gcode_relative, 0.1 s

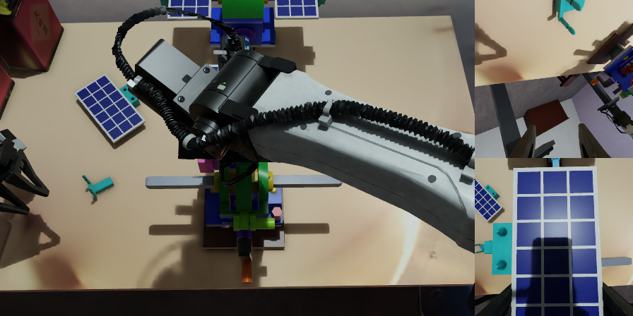R 303 3 292, 43 -3 -90, -5 -100 0, 78. L 265 326 149, -30 -61 -73, 47 -76 45, 44. Camera 12 -7 856, 41 0 -91, -1 -100 -1

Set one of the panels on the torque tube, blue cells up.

T1 G91 G1 X-6.0 Y8.8 Z-3.1 A-0.1 B0.1 C0.4 S36.4
T2 G91 G1 X0.0 Y0.0 Z0.0 A0.0 B0.0 C0.0 S43.9
